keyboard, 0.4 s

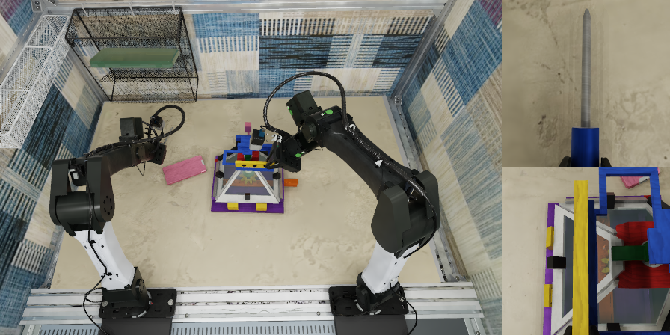R 38 711 431, -61 79 1, 4 2 100, 8. L -331 855 581, 11 79 60, 96 7 -26, 16. Camera 898, -2 86 51, 100 2 0

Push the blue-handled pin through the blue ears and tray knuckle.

R> x8 L> d25 r18 s3 i4 e15 j5 x16
